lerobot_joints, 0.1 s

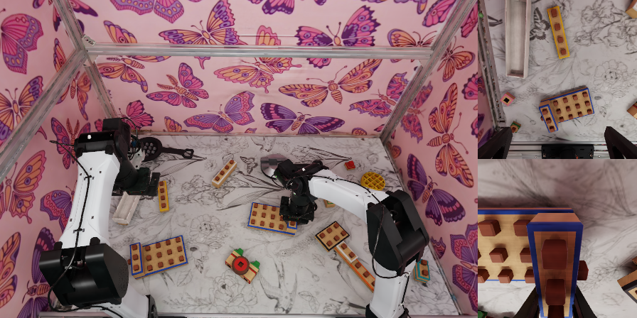R joints 31 111 82 -61 0 43, 304 -115 57, -1 0 -100, -19 -98 0, 31. L joints 8 91 96 -85 1 8, 301 343 227, 18 0 -98, -1 -100 0, 95. Camera -116 71 879, 64 -1 -77, 0 -100 1
{"right_j1.pos": 31.1, "right_j2.pos": 111.3, "right_j3.pos": 81.9, "right_j4.pos": -60.6, "right_j5.pos": 0.2, "right_j6.pos": 43.4, "right_grip.pos": 33, "left_j1.pos": 7.8, "left_j2.pos": 90.5, "left_j3.pos": 95.6, "left_j4.pos": -85.0, "left_j5.pos": 1.1, "left_j6.pos": 8.2, "left_grip.pos": 100}

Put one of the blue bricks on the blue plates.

{"right_j1.pos": 31.2, "right_j2.pos": 111.6, "right_j3.pos": 81.4, "right_j4.pos": -59.8, "right_j5.pos": 0.5, "right_j6.pos": 43.6, "right_grip.pos": 18, "left_j1.pos": 7.8, "left_j2.pos": 90.5, "left_j3.pos": 95.6, "left_j4.pos": -85.0, "left_j5.pos": 1.1, "left_j6.pos": 8.2, "left_grip.pos": 100}
